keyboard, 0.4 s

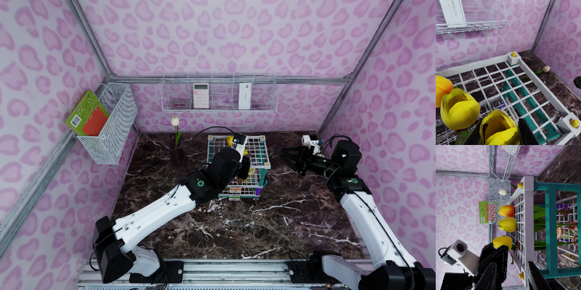R 230 546 403, -86 13 49, 14 99 -1, 29. L 89 552 403, 52 36 77, 85 -11 -52, 29. Camera 886, -1 77 63, 100 1 0

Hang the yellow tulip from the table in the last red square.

L> x6
